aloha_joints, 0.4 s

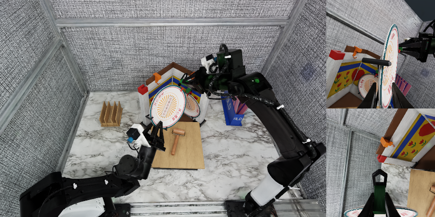R joints 28 96 114 -49 -25 53, 371 -32 413, 50 74 -45, 9 -56 -82, 16. L joints -61 64 20 68 -39 -12, 239 83 324, 89 -33 32, -45 -78 43, 24. Camera -151 66 873, 65 -1 -76, -2 -100 0
[-1.070, 1.116, 0.347, 1.194, -0.676, -0.206, 0.25, 0.482, 1.667, 1.989, -0.852, -0.434, 0.929, 0.17]

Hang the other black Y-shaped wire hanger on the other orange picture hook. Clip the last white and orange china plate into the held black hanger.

[-1.157, 1.048, 0.268, 1.203, -0.801, -0.147, 0.25, 0.483, 1.656, 1.985, -0.842, -0.440, 0.925, 0.00]
